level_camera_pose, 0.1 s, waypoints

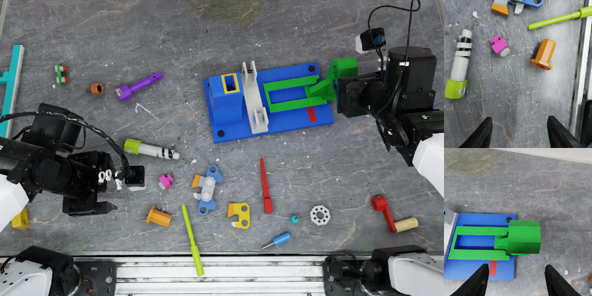R 264 674 365, -13 70 70, 98 -1 20, 62. L -203 718 156, 34 94 2, 5 1 -100, 60. Camera 815, 1 95 32, 100 -1 0
R566669341487570570598499520062 L449680289534594502505501400060

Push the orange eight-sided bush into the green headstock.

R566668342488570571598498518062 L455684286536593494485500401060
